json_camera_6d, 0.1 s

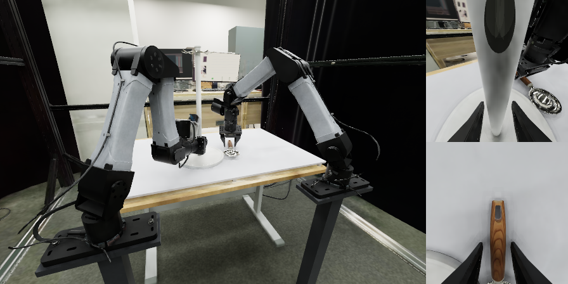R 82 11 866, 2 82 58, 100 0 -4, 47. L -52 -3 751, 33 -15 93, 94 12 -31, 47. Camera 341, 0 -93 -36
{"right": {"position": [0.082, 0.011, 0.866], "rotation": [0.033, -0.579, 0.815, 0.999, 0.001, -0.040], "gripper": 0.047}, "left": {"position": [-0.052, -0.003, 0.751], "rotation": [0.060, -0.981, -0.183, 0.943, 0.115, -0.311], "gripper": 0.047}}

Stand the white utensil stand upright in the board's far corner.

{"right": {"position": [0.082, 0.011, 0.866], "rotation": [0.033, -0.578, 0.815, 0.999, 0.001, -0.039], "gripper": 0.047}, "left": {"position": [-0.052, -0.002, 0.751], "rotation": [0.060, -0.981, -0.183, 0.943, 0.115, -0.311], "gripper": 0.046}}
